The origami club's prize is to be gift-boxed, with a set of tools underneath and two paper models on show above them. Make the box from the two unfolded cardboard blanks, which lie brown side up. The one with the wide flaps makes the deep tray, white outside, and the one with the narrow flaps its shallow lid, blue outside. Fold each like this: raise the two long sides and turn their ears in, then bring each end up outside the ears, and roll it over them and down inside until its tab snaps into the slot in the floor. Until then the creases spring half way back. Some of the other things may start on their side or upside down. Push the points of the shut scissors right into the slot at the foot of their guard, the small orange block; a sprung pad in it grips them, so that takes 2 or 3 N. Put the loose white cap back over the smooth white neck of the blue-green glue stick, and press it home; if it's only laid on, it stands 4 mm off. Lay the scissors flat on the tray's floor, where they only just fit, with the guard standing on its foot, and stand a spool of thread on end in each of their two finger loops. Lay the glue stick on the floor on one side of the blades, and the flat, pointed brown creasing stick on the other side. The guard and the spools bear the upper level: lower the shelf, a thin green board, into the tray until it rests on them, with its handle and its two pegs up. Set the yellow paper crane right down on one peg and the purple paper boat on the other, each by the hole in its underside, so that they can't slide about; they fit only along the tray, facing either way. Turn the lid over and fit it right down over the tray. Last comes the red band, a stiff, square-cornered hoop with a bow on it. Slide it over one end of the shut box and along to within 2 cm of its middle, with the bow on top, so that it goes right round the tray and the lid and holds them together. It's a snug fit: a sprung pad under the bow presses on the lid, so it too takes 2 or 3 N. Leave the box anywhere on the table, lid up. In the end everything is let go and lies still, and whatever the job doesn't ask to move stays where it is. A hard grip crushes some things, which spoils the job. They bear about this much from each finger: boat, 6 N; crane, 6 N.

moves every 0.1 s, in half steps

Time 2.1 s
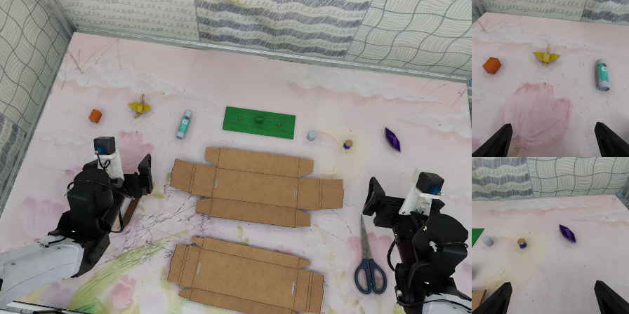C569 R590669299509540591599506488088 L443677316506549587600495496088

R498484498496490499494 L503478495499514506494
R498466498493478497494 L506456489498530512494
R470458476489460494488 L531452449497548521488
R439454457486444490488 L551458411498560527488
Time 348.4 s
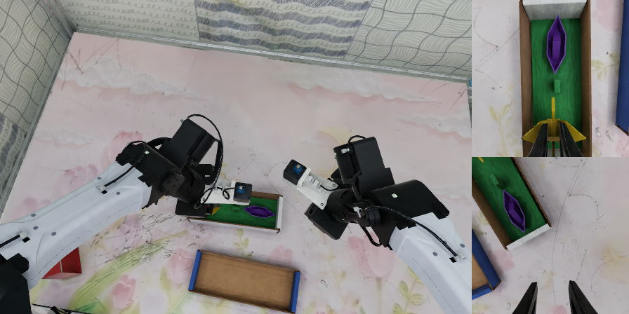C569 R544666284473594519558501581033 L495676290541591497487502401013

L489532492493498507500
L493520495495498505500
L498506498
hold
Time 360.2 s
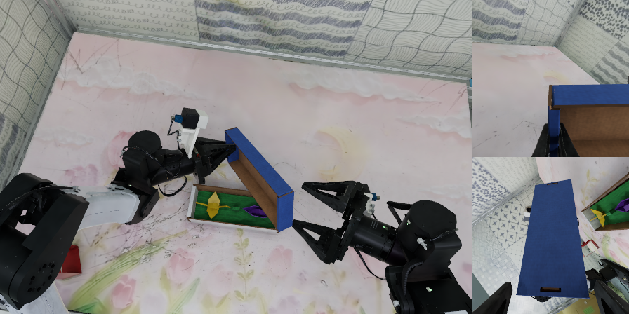C569 R532640280414521547490583444087 L504665318591516538541451423009

R501502510504506499500 L506472499513502494500
R501504508504504499500 L506476499513502494500
R501504506506504499500 L504480497509502495500
R501504506 L502488498506502497500
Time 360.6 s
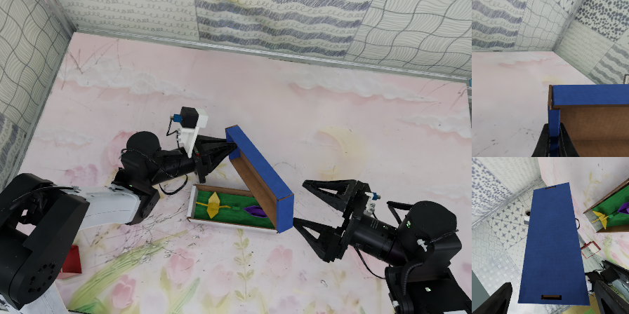C569 R533640281415521548489583446087 L504663319591512539539454421009

R501504504 L502496498
hold
hold
hold
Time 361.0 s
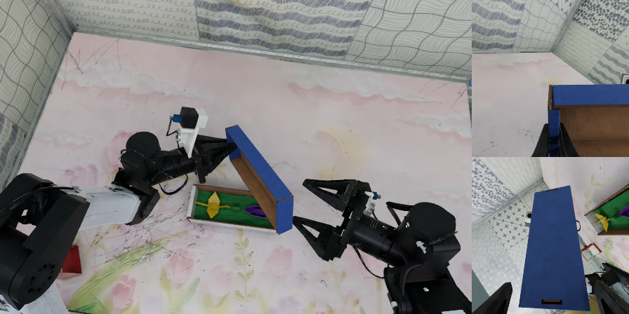C569 R533640282415520550489584447087 L504662318592511538539454420009

hold
hold
R489500496498498500500
R478498491
R470496488498496502500
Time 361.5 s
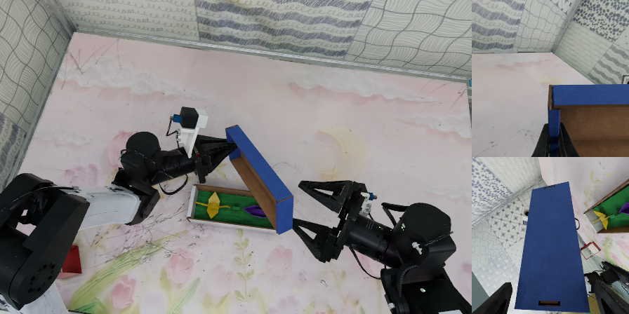C569 R531640281415520548490584446087 L504662318592511538539454420009

R472492490
R482484499
R491476507
R493476507507498491500
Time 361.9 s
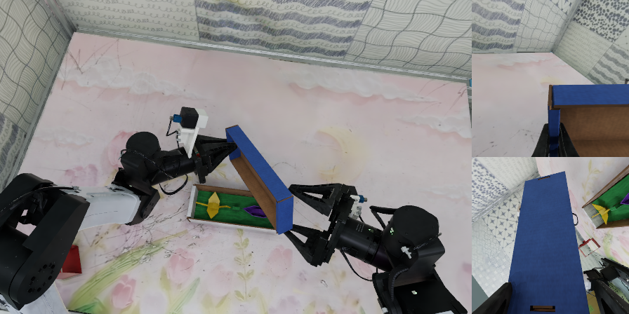C569 R527640279414521546490583445087 L504662318592511538539454420009

R491474505512492484500
R486476502516486475500
R487484496518484471500
R489494492515486476500
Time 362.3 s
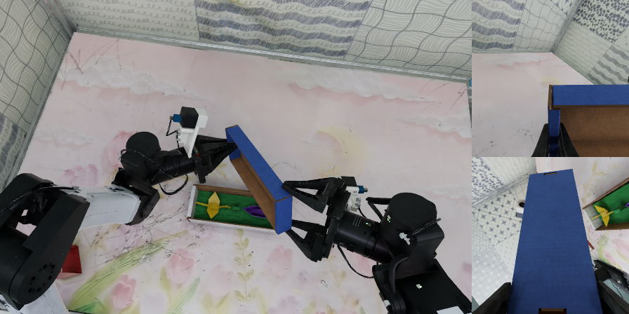C569 R525638280414526543500586449087 L504662318592511538539453420009

R493500491511490482500
R497500492508494489500
R499498496505496491500
R499496496503498493500
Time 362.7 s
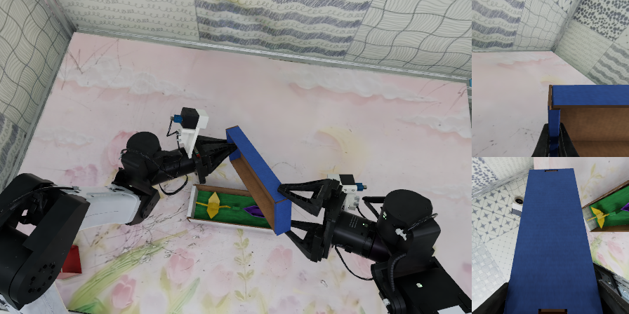C569 R524638279414529541507588452087 L504663318592512538539454420009

R500494498
R500494498 L500496502
R502492498 L500496502
R502494498 L500496502
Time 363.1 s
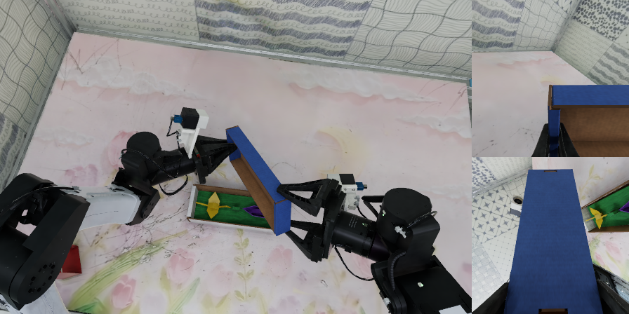C569 R524638279414531541509588453087 L504663318592512538539454420009

R500494498
R500494500 L498496502
R500494500 L498496502
R498494500 L498496502
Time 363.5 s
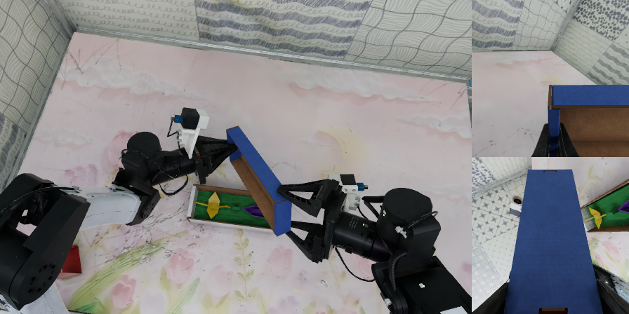C569 R524638279414531541509588453087 L505663318592512538539454420009

R498494500 L498496502
R498494500 L498496502
R500496502 L498496502
R500496502 L498496502
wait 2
R500498500500500502494
R500498500500500502494
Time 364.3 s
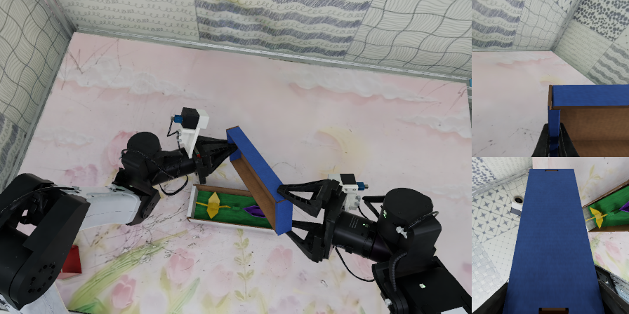C569 R524638279414531541509588453086 L505663318592512538539453420009

R500498500500500502488
R500498500500500502494
R500498500500500502494
R500498500500500502494
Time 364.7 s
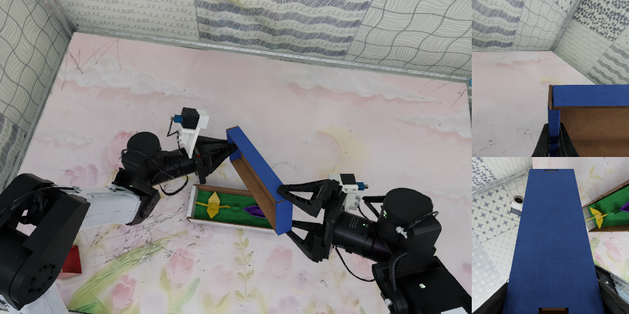C569 R524638279414531541509588453085 L505663318592512538539453420009

R500498500500500502504
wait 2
L500498500500500500522
L500500500500500500522
L500500500500500500514
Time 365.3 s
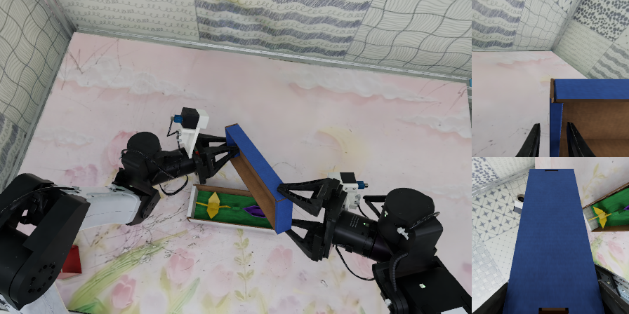C569 R523636279414529541508588454085 L505663318592512538539453420029

R500508498 L500502500
R501510496 L470498486
R502510498 L440496475
R502510498 L417498462489498508500
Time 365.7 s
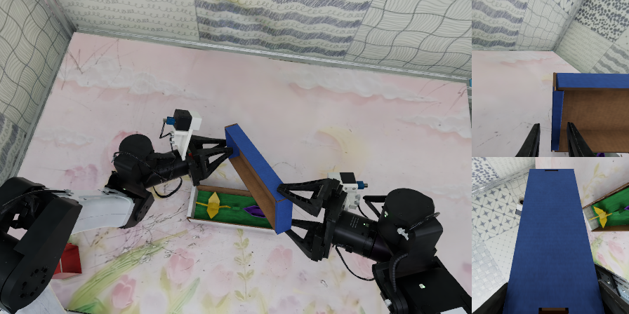C569 R523637279414529541508588454085 L499662317591512540541453422029

R500508498 L413500457482498513500
R500520502521484489500 L422510451469498521500
R503534506543466477500 L425530445454496529500
R501546510560452471500 L422554441441494535500
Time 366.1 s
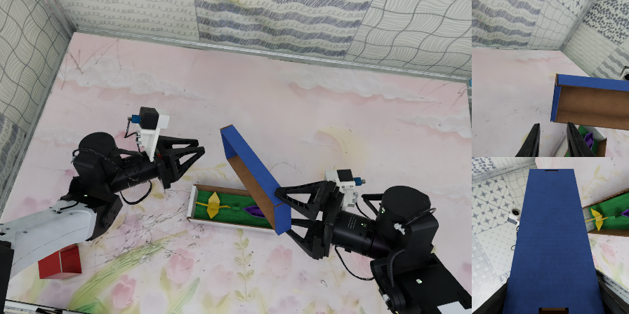C569 R523640279412530536517592463085 L485655313587521545549451428029

R502546514570446467500 L419570433431492537500
R500534512578440470500 L410580429423490540500
R497530509582438469500 L406576427421488542500
R499534506580436470500 L400564424419486543500
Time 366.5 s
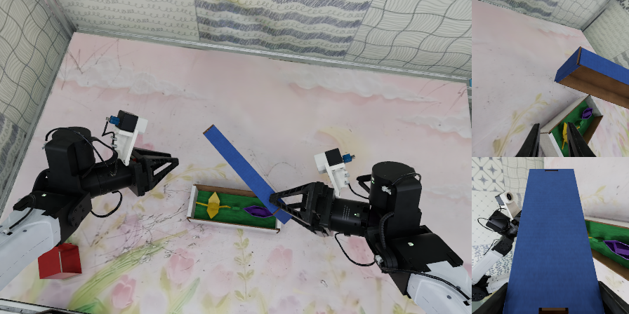C569 R524647282409535524536593503085 L471659307577547543563443448029

R500540502578436470500 L394558415418486545500
R504546499576436468500 L389558406412486546500
R505550495576436468500 L385556396410486546500
R507552493574436469500 L382554386406484547500
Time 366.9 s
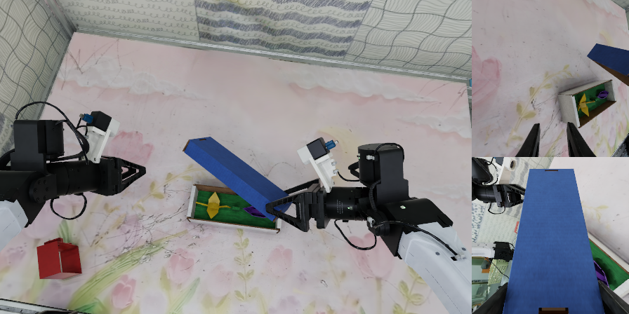C569 R523652284410541513542579544085 L455661302562570534578445472029

R507554495574436467500 L378554379402484545500
R508558497574438465500 L376552375398482546500
R508560499573438463500 L373542372398482546500
R510556497566444466500 L375532371398482546500
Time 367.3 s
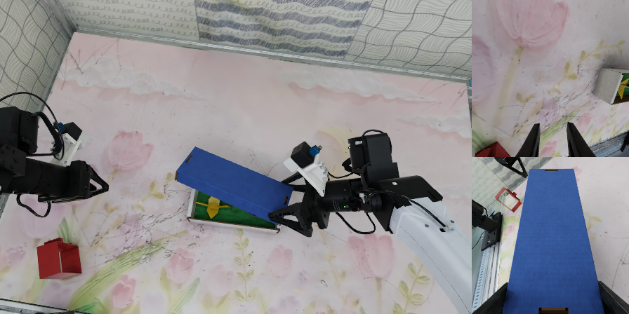C569 R525658286414551505534548581085 L435666293540591511591459503029

R508552497556448469500 L377524371397482544500
R507542495543458475500 L391516379405484539500
R506536497531468479500 L406508387414484533500
R503526493516478485500 L432500401429488525500
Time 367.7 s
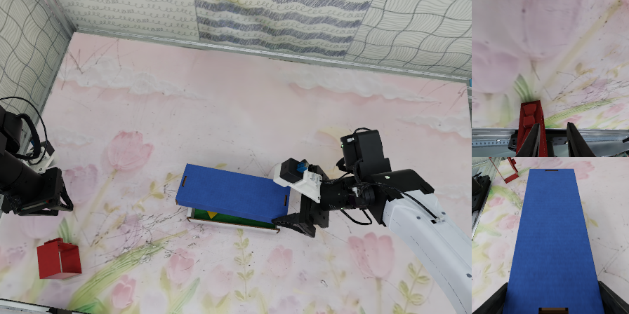C569 R526663286420560503519520596085 L416669282520596480596485524029

R501520492504486489500 L451494414438490519500
R501516492497492492500 L475492431453494509500
R501516492493496495500 L492490445462496504500
R501514492491498495500 L501490451469498499500
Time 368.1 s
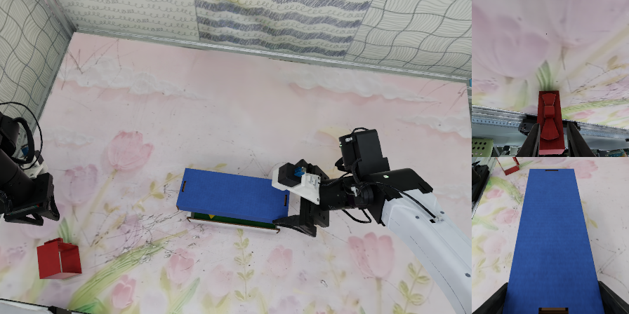C569 R526664286422563503515513598085 L409670277512594467596498529029

R501514492490498498500 L506492457473498496500
R501512492491498497500 L508492458473498494500
R499508494494500499500 L508492460475498494500
R499502496 L508492462477498495500
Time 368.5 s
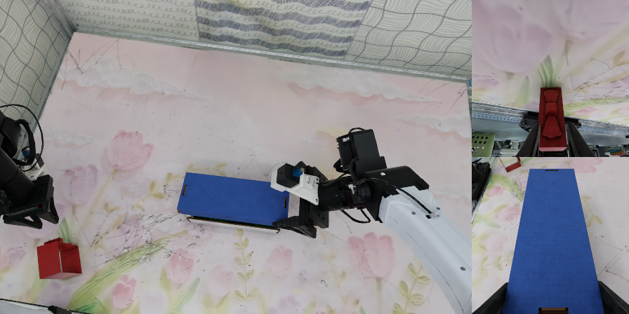C569 R526666285423564500514516598085 L409670275512592462595499530029

L507490469483498496500
L507490477487500496500
L506494485491500497500
L503498491
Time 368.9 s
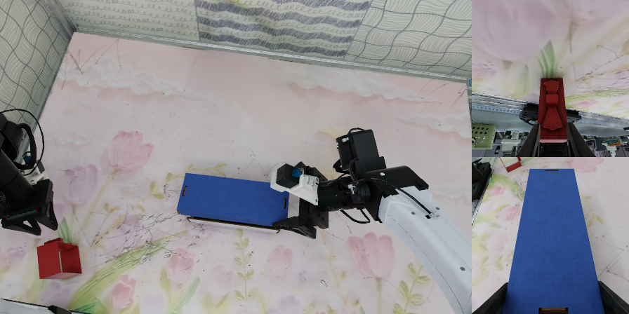C569 R526666285423564500514517598085 L410668272514589457595500530029

hold
hold
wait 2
R498508502 L500502502500500500508
R496516503502498498500 L500500502500500500508
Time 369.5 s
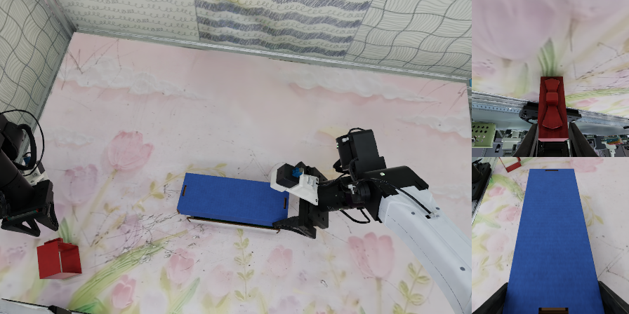C569 R526666285423564500514517598085 L410668272514589456595500530035

R494524503 L500500502500500500505
R492532501
R502526498
R513520492
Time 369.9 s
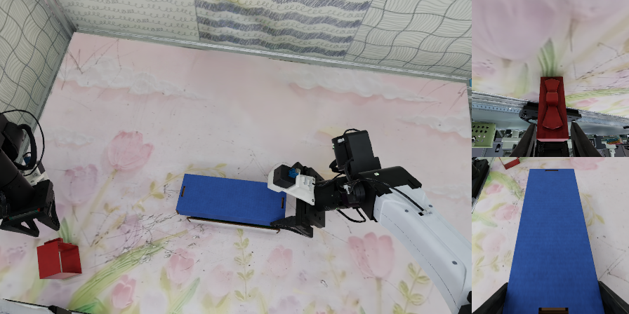C569 R525669286423564500513516598085 L410668272514589456595500530037

R519520489500500502500
R519524489501498506500
R519524493504498512500
R516522496504498516500
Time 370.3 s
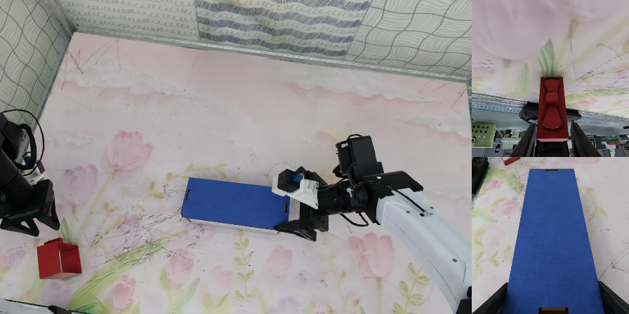C569 R527671285423564500514517598085 L410668272514589456595500530037

R509518491504498514500
R504510489505498509500
R500504488505498505500
R500500488505498505500
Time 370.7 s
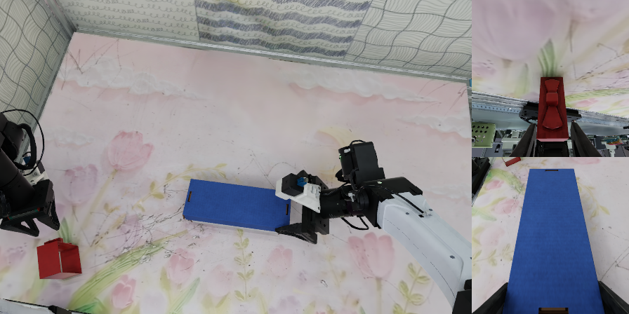C569 R528674284421561500513517598085 L410668272514589456595500530037

R500496488513498504500
R500494488518498501500
R500492488522498501500
R501490494526498500500
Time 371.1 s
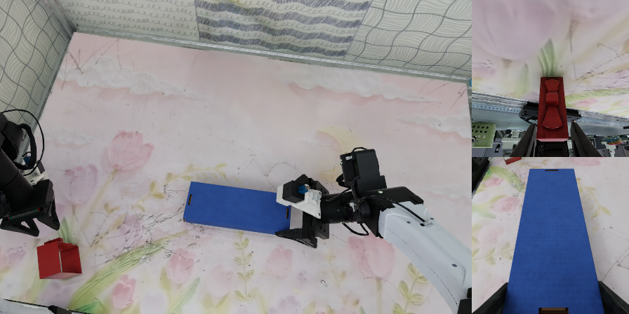C569 R528675282420560504513511598085 L410668272514589456595500530037

R502492500526498498500
R502494502524498498500
R500494502522498499500
R500496502520498499500
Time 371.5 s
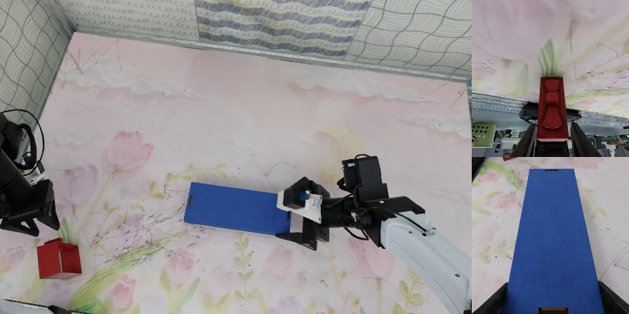C569 R529675282420560508513505599085 L410668272514589456595500530037

R501498506514498498500
R501502508506498499500
R501502508
R501500508
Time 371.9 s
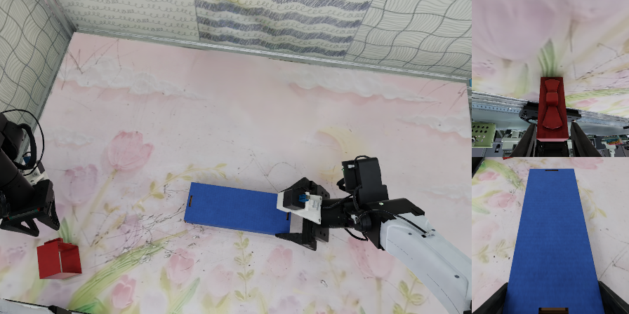C569 R529676282420560509513503599085 L410668272514589456595500530037

R501500508
R501500508
R501500506
R501500506
R501500506
R501500504
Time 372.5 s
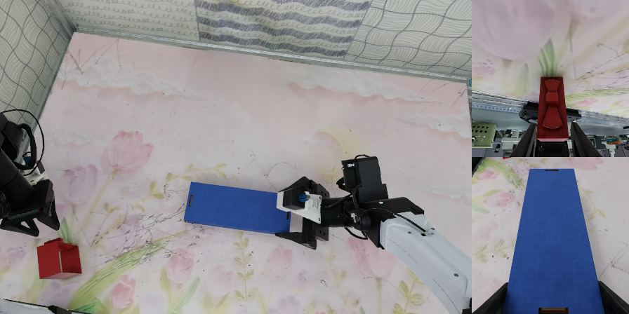C569 R529676282420560509512502599085 L410668272514589456595500530037

hold
hold
R501506504
R499512504
R496516503502500498500
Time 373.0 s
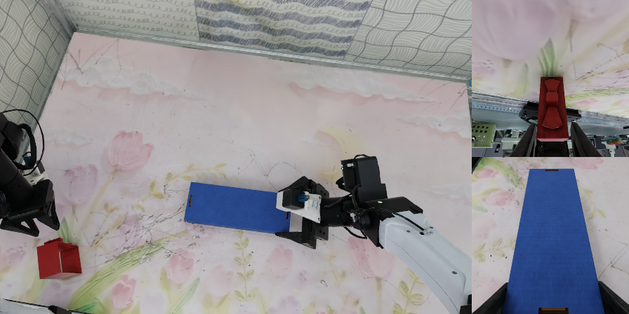C569 R528676283420560509512502599085 L410668272514589456595500530037

R496518503
R494520503501502496500
R494522501
R495518497
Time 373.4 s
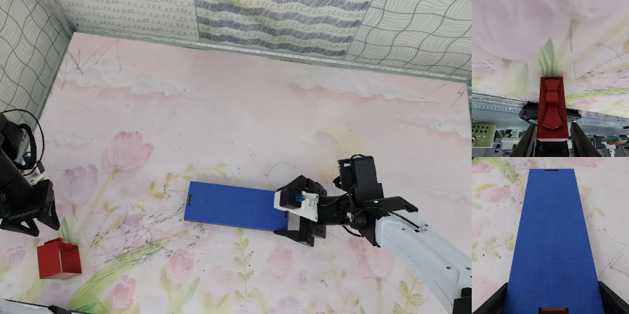C569 R528678284421561510512499599085 L410668272514589456595500530037

R499514494
R501512492
R500512490494502499500
R500512490494502499500
R500512490494502499500
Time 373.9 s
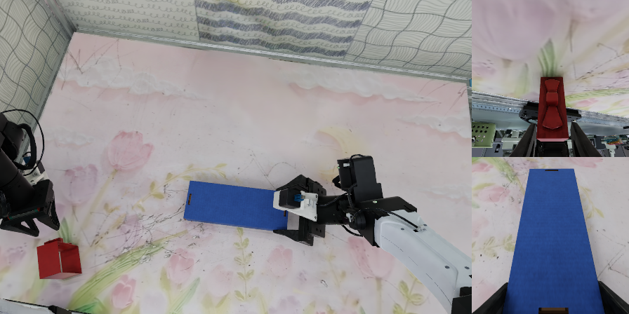C569 R528679284421561510512498599085 L410668272514589456595500530037

R500512490494502499500
R500512490494502499500
R501510492493500497500
R501508492493500497500
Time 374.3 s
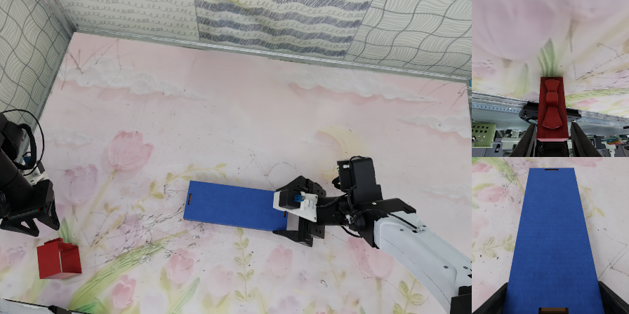C569 R528679284421560511512499599085 L410668272514589456595500530037

R501508492
R501506494
R501506494
R501504496
R501504496
R501504496
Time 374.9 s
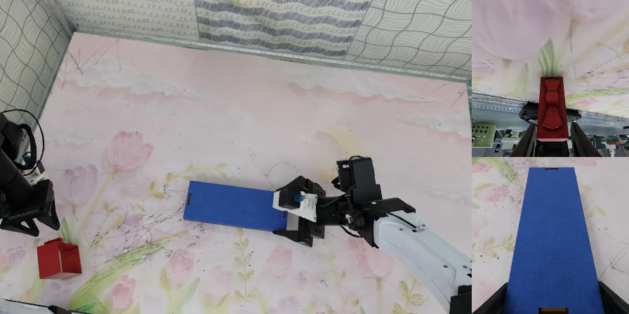C569 R528679284421561510513500599085 L410668272514589456595500530037

R501504496
R501504496
R501504496
R499504496
R499504496
R499504496
R499502496
R499502496 L501518496489500496500
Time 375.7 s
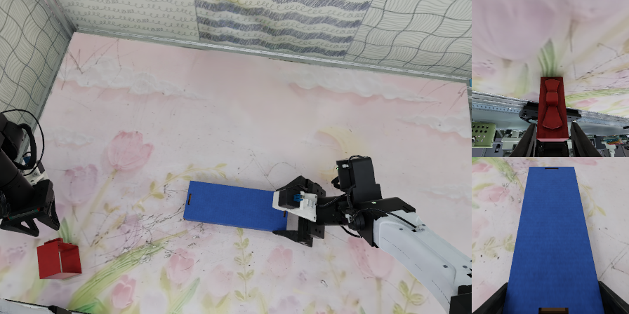C569 R528679284421561510512500599085 L410668272514588456595500530037

R499502496 L501534492478500491500
R499502496 L501532492479500493500
R499502496 L500530490479500493500
R499502496 L501524492483500494500
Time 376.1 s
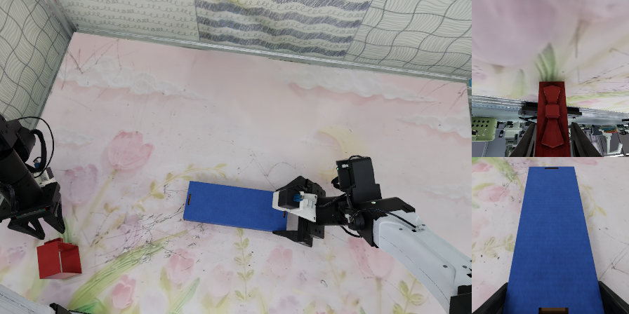C569 R528679284421561510512500599085 L410674271517582446595500530037

L501524492481498493500
L500518490485498494500
L502512488489498496500
L502506486493498497500
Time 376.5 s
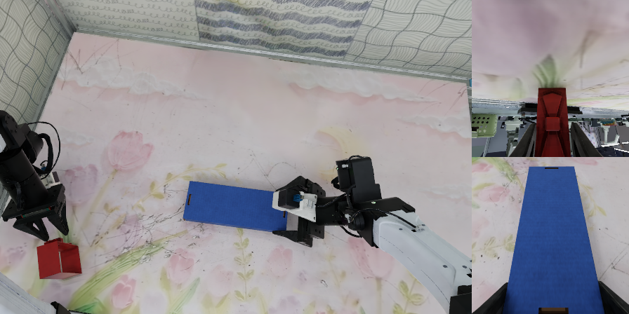C569 R528679284421561510512500599085 L410677270519578440595500530037

L502508484493500497500
L503510477493500497500
L504514473494500499500
L504514475
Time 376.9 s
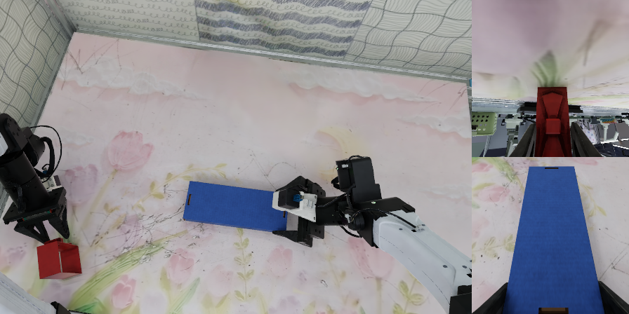C569 R527679284421561510512500599085 L411678268520576438595500530037

L502512486
L501508492
L499506494
L501506494
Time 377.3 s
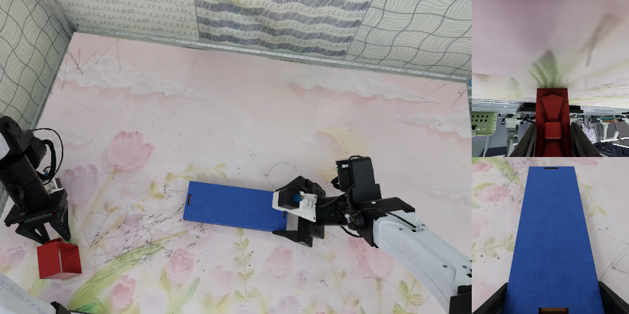C569 R527679284421561510512500599085 L411679268520576438595500530037

L501504494
L501504494
L499502494
L498500498
